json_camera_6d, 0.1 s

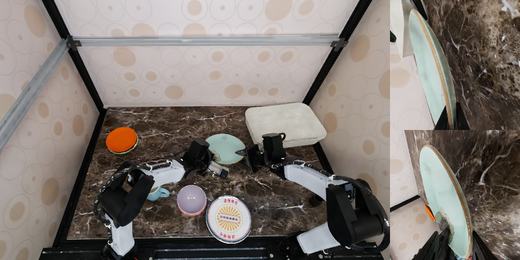R 191 114 915, -58 1 82, 31 93 21, 40. L 79 128 930, 55 0 83, -35 91 23, 8. Camera 894, 1 -62 -78
{"right": {"position": [0.191, 0.114, 0.915], "rotation": [0.757, -0.368, 0.540, 0.305, 0.930, 0.206], "gripper": 0.040}, "left": {"position": [0.079, 0.128, 0.930], "rotation": [0.757, 0.421, -0.500, -0.353, 0.907, 0.230], "gripper": 0.008}}

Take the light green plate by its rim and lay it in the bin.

{"right": {"position": [0.211, 0.123, 0.893], "rotation": [0.765, -0.359, 0.534, 0.315, 0.933, 0.177], "gripper": 0.040}, "left": {"position": [0.082, 0.121, 0.924], "rotation": [0.753, 0.420, -0.505, -0.330, 0.907, 0.262], "gripper": 0.000}}
